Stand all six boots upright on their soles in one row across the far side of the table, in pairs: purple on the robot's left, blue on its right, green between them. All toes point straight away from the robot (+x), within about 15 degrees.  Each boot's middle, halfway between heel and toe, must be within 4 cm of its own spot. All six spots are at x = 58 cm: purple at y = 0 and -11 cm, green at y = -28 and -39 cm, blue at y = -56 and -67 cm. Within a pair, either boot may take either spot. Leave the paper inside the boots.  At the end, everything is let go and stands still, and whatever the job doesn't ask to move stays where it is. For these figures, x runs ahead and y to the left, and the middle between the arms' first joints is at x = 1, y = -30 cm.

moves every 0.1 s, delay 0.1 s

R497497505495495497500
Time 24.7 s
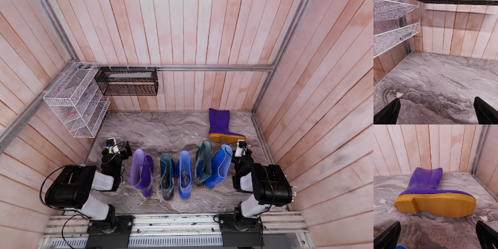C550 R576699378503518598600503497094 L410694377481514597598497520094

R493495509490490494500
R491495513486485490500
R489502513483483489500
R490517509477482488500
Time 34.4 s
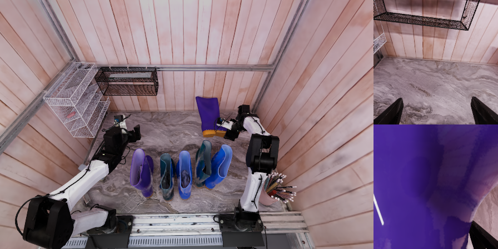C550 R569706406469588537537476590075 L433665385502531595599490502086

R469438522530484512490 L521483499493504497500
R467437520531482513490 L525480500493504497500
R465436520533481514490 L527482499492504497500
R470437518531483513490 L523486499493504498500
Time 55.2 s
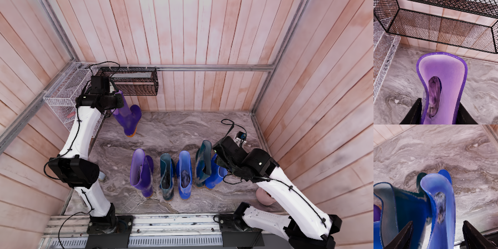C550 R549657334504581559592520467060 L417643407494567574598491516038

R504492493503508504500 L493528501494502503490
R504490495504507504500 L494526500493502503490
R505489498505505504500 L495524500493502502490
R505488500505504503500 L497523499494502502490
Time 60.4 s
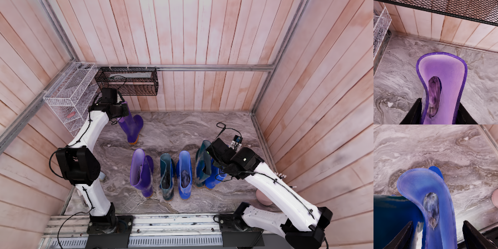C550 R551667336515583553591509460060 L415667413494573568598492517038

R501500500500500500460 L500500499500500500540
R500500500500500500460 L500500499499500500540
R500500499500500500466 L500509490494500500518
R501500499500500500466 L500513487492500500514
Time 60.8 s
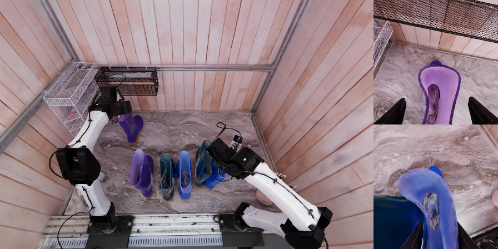C550 R551667336515584553591510460035 L415663416494567574598491517087

R501500499500500500466 L500515487491500500506
L500514487492500500500
L500512489493500500500
L500509492495500500500
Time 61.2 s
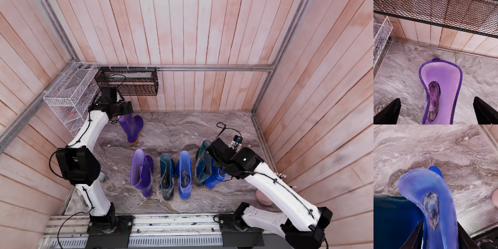C550 R551667336515584553591510460035 L415665414494571571598492517093

R498489507506501503490 L500507495496500500500
R496478514513502505490 L500504497
R502464519515501504490 L501493495
R507449524516500503490 L502483492
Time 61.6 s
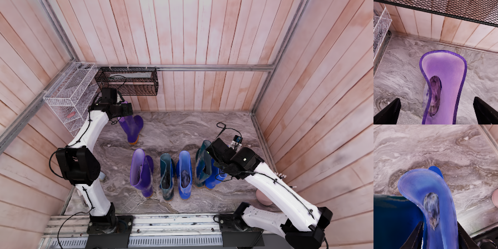C550 R551667336515583553591510460035 L415667412494573568598492518093

R513440532519499502490 L503475489
R515437538520498502490 L503469486
R513446538518496501490 L504471486
R511451541517494500490 L507475483
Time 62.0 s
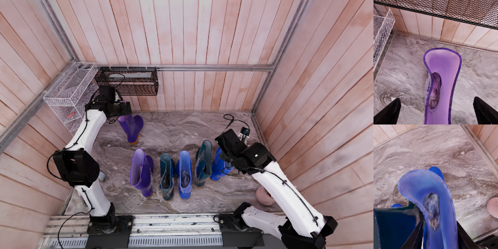C550 R557656341516579559591511460035 L415661409494574567598492518093

R508451546518492501490 L509480481
R507449551520491502490 L509483479
R507448556521490503490 L509485477500500501500
R507448559522489503490 L509488475
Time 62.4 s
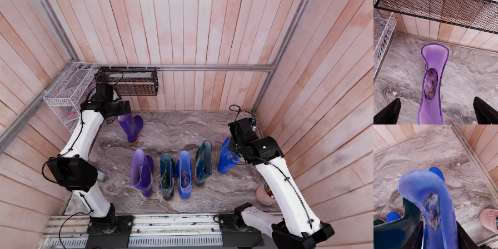C550 R565651351517578560593508464034 L419653402495572569598491516093

R507448561523488502490 L509493473498500501500
R501451550522490502490 L506500481
R501451551522489502490 L506504482497499501500
R503450554522490502490 L508507480497499501500
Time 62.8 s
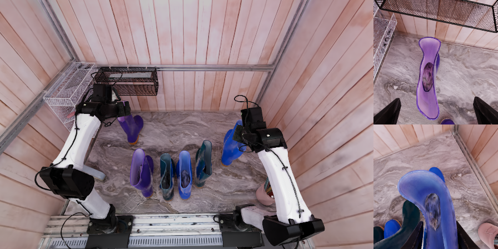C550 R570649361513577562595508470034 L422648395496572569598491516093

R508450561522489502490 L511506475497500501500
R505452553522492501490 L507502482
R505451553523491501490 L506500482
R506450555523491501490 L507503481
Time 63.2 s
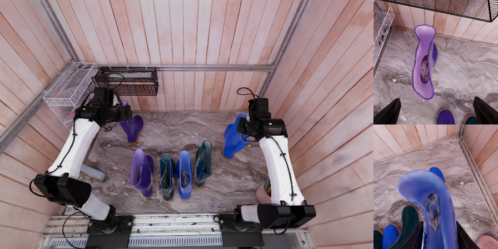C550 R574648370510578562596509474034 L425648388497573569599490514093

R509448561523490501490 L511506476497499502500
R507450553523492500490 L508505483497499502500
R507451553523492500490 L507504482
R508451553523491500490 L508506480498498501500
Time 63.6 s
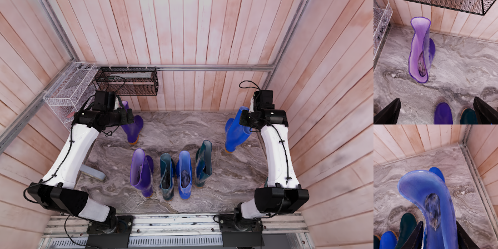C550 R578647381506577563597509479034 L429647382498573568599491513093

R510451558523490500490 L511507475497499501500
R513455562523490499490 L512505473
R514457562523490498490 L512504472498499502500
R511456558523490498490 L510507475497498502500
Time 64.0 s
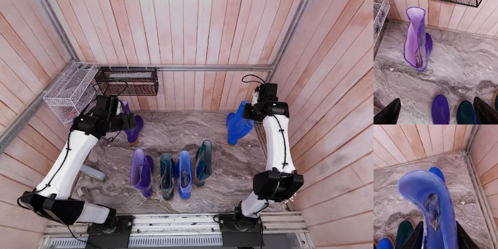C550 R584648394502576565598510486034 L434646372499573568599490512093

R510457559524489498490 L512508472497498502500
R510459559525489498490 L512509470497497502500
R507459552525490498490 L509509475497497503500
R506464550525491498490 L509508473497497503500
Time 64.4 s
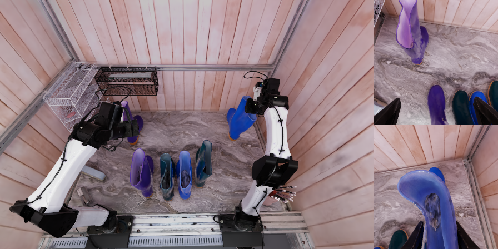C550 R588650404498575566599510491034 L440646364501574567599490510093

R506467548525491498490 L510509471497497503500
R503462542524492498490 L508510477497497503500
R502466540524493498490 L508510474497497503500
R501470537524494498490 L508510472497496503500
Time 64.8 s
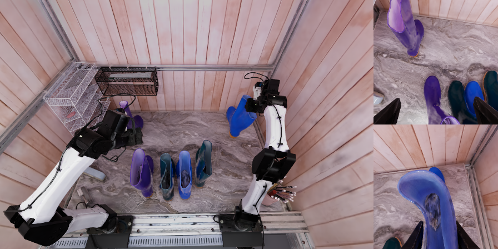C550 R591655411496574567599509496034 L445646354502575566599489508093

R499466533524495499490 L505510478497496504500
R499475531521495500490 L508510474498496503500
R499479529518496501490 L508510472498495504500
R499475529518496500490 L505510477498496504500
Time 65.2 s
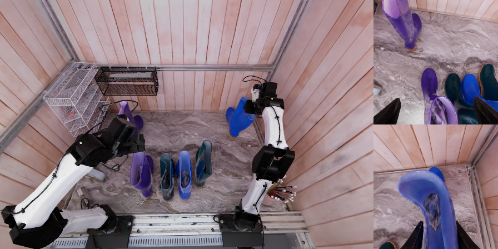C550 R591660414495574567599510497034 L450647345504576565599489507093

R499481527515496501490 L505509477498495504500
R500486526513497501490 L502509480499494504500
R500490525512497501490 L505509478499495505500
R499484524513497501490 L501507486500495504500
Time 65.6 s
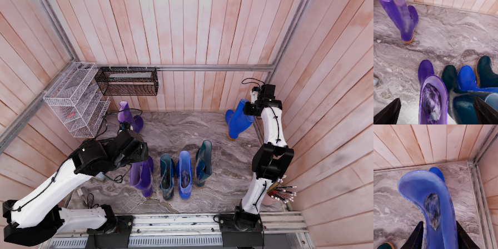C550 R592665415494575565599510497034 L455648336505577564599489506093

R500485519511498500490 L497508491500494505500
R500489516508498500490 L497509494501495505500
R500492513506499500490 L499510494501496505500
R500494511505499500490 L500511494501497505500
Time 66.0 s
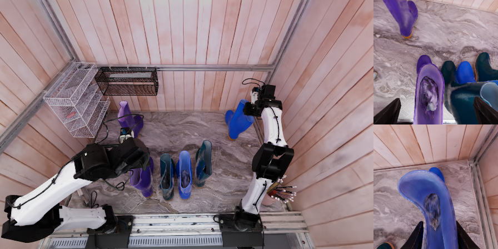C550 R592665415494576565599511497034 L457649331504577563599488508093

R501496509504499499490 L498510496501497505500
R501498507502499499490 L498509497501497505500
R501501505501500499490 L498508497501498505500
R502503503500500499490 L498508496501498505500
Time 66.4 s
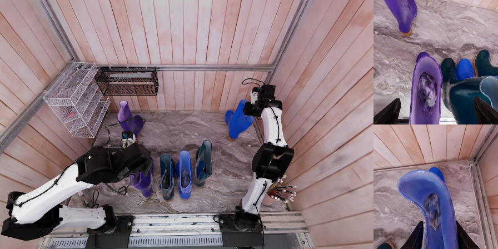C550 R592665415494576565599511497034 L458651329504577563599488508093

R501503502 L498508498501498506500
R501503502 L496507500501498506500
R501503502 L495506502501498506500
R501503502 L495505503501498506500
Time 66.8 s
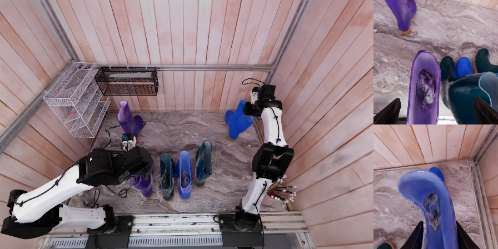C550 R592665415494576565599511497034 L459652328504578563599488509093

R501503502 L496505503501498506500
R501503502 L496505503501499506500
R501503502 L497505503501499506500
R501503502 L498505502501500505500
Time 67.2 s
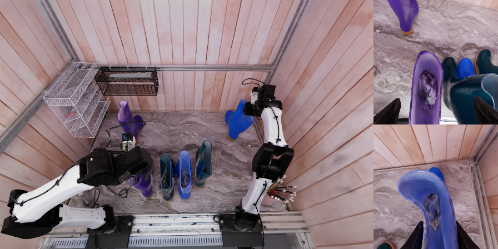C550 R592665415494576565599511497034 L458652328502577563599490510093

R501503502 L500503501
R501503502
R501503502
R501503502
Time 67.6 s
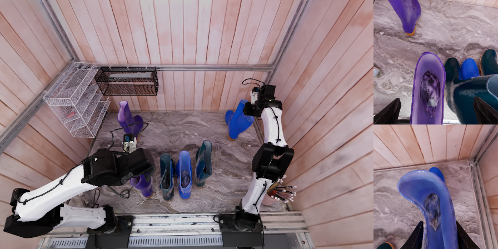C550 R592665414494575565599511497034 L458653328499577564599493510093

R501502502
R501502502
R501503502499500499535
R501503502499500499535
R501503502499500500530
R499500502
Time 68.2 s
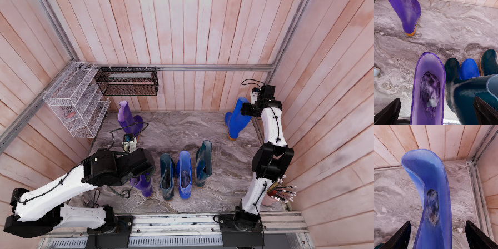C550 R593667415495576564600509497067 L458653328499577564599493510093

R498496501
R498493501
R498492501
R498492501 L497507501499499499500
